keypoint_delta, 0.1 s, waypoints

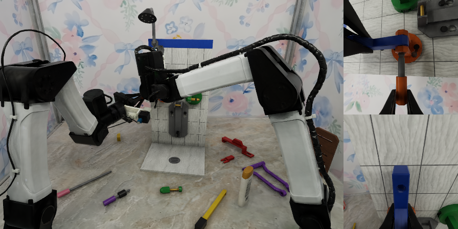R -32 189 744, 14 9 99, 99 1 -14, 14. L -114 257 747, 65 -20 74, 4 97 23, 14. Camera 484, 0 40 92, 100 -1 0

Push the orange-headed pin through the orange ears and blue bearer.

R500499500513501499485501503 L503500499499488498500515504
